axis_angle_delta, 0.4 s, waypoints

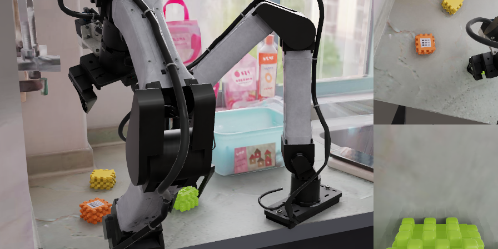R 195 -56 17, 5 0 -100, 11 -99 1, 92. L 133 172 304, 56 -25 -79, -15 -97 20, 92. Camera -646 738 558, 69 -66 -30, -69 -72 0

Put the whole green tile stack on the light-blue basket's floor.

right position: 0.2 -0.1 -0.6; rotation: -0.88 0.38 0.29 0.7; gripper: 6.8
left position: 0.0 0.0 0.0; rotation: 0.46 -0.50 0.73 0.8
